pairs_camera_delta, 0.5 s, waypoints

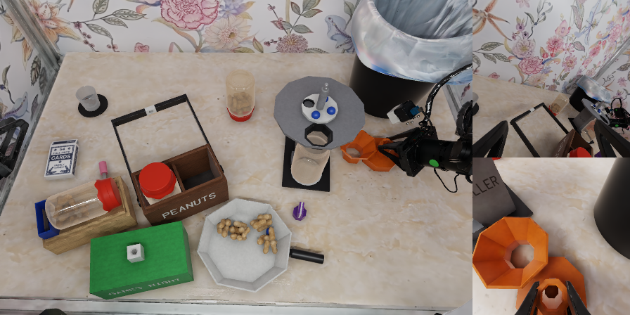R 348 -28 767, -48 -17 86, 76 -58 30, 28. L -374 -52 562, 53 -77 36, 68 12 -73, 92. Camera 710, -2 -51 -86

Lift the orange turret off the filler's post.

R: position x=-8 y=-3 z=+4 rotation rx=+1.4 ry=-2.5 rz=+0.4 grip=-2 | L: position x=+0 y=+0 z=+0 grip=-1
